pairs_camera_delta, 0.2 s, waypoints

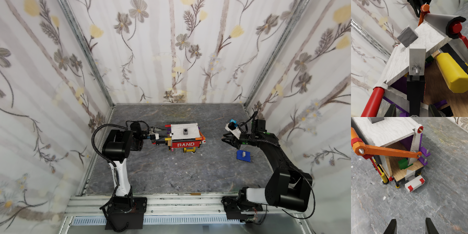R 287 122 835, -72 5 69, 49 -67 55, 30. L -64 101 903, 99 -7 10, 7 100 6, 35. Camera 893, 1 -64 -77

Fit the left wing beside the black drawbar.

R: position x=+0 y=+0 z=+0 rotation rx=+0.0 ry=+0.0 rz=-0.1 | L: position x=-16 y=+5 z=-7 rotation rx=+0.3 ry=+0.5 rz=+0.8 grip=+1
